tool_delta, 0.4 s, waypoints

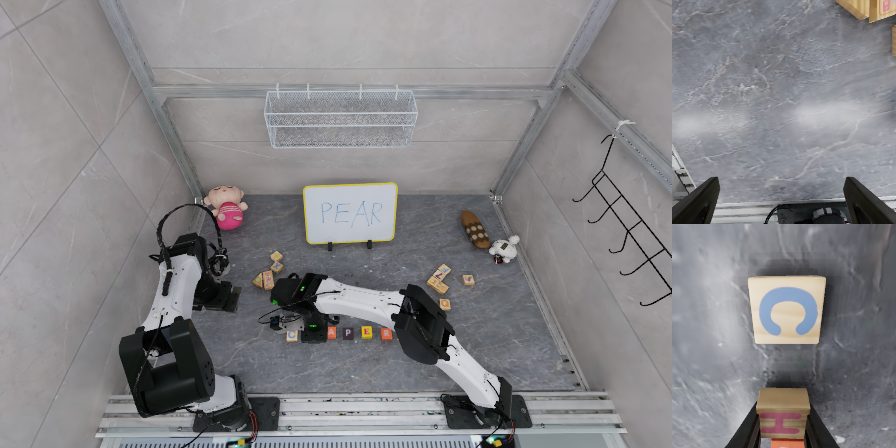R -48 866 312, 2 100 -2, -1 2 100, 29. L -306 778 348, 0 100 -1, 100 0 -8, 93. Camera 884, 1 77 63, 100 -1 0

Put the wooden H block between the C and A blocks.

R505502518499500500513 L500500500500500500501
